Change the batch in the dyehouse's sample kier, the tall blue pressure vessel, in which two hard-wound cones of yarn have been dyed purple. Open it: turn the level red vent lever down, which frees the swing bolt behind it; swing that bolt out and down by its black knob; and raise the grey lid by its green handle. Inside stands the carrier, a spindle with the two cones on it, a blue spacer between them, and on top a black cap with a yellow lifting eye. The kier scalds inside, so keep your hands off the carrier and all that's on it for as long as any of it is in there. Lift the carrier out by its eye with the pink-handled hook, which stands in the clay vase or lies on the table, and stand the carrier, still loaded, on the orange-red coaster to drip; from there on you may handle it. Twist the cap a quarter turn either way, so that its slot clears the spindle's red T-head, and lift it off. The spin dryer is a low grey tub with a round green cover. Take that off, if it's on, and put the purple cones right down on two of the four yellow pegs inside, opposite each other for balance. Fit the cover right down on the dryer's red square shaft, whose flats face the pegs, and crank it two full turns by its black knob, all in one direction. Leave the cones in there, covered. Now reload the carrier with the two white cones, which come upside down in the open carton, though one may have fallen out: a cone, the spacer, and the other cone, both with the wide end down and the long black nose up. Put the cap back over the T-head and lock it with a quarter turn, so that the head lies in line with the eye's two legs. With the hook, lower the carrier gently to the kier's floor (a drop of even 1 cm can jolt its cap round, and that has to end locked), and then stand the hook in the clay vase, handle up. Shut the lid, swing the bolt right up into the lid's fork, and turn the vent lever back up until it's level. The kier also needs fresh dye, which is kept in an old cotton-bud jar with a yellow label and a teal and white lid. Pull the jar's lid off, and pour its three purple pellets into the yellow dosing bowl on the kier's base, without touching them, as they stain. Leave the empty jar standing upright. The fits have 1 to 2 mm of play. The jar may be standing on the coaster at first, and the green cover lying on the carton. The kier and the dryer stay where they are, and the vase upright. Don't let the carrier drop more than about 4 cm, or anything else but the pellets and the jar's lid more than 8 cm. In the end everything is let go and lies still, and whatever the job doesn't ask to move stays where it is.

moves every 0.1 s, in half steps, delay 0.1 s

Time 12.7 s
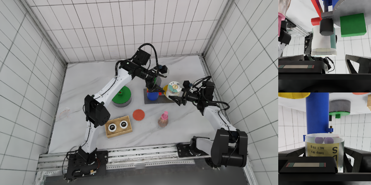C560 R544687359412520543457501410073 L535670358586549486518497598095

hold
hold
R501504501 L499494501
R501504501 L499492501
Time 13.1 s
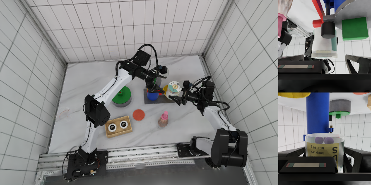C560 R544687359412520543457502410073 L535671358585550485518499598095

R501504501 L499492501
L499492501
L499492501
L499492501
L499492501
L499492499
L499492499
L499492499
L500494500
L500496500
